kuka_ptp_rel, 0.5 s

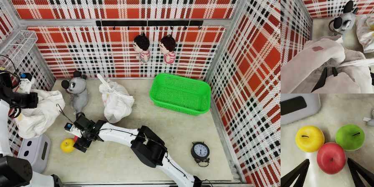R joints 64 138 114 -29 -6 -9, 256 244 58, 16 58 -80, 96 -27 0, 92. L joints 22 85 97 -71 12 19, 334 408 290, 56 0 -83, 1 -100 0, 15. Camera -121 -64 889, 64 -1 -77, -1 -100 0

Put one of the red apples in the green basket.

R: PTP_REL {A1 0.07, A2 4.77, A3 4.39, A4 0.53, A5 0.07, A6 0.27}
R: GRIP(52.2)
L: GRIP(0.0)
